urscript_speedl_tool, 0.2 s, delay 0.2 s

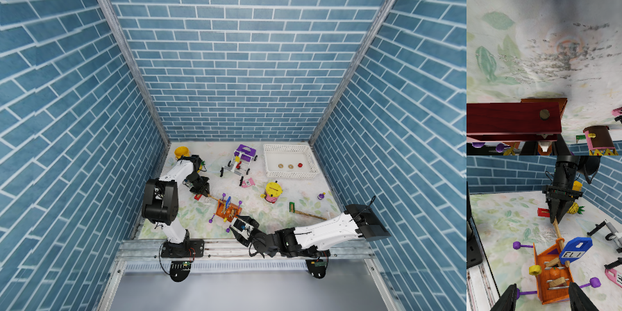R 17 699 210, -73 35 58, 54 -22 81, 53. L -136 777 384, 37 91 -18, 45 -1 89, 15. Camera 864, 1 76 65, 100 -1 0

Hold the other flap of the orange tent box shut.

speedl(in_tool([-0.033, -0.075, -0.045, -0.17, -0.28, -0.54]), a=5) # right
rq_move(129) # right
speedl(in_tool([0.000, 0.000, 0.000, 0.00, 0.00, 0.00]), a=5) # left
rq_move(255) # left
